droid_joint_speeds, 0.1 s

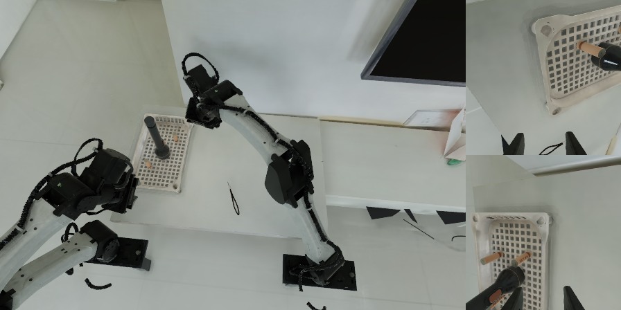R joints 44 136 134 -60 -3 48, 401 96 133, 30 36 -88, 1 -93 -38, 35. L joints -28 41 40 -64 -3 -108, 152 236 123, 39 -16 -91, 90 -13 41, 36. Camera -98 -47 875, 46 2 -89, 9 -100 2

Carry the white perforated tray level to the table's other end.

[0.00, 0.00, 0.01, -0.01, 0.00, 0.00, 0.62, 0.00, 0.01, 0.00, 0.00, 0.00, 0.00, 0.62]
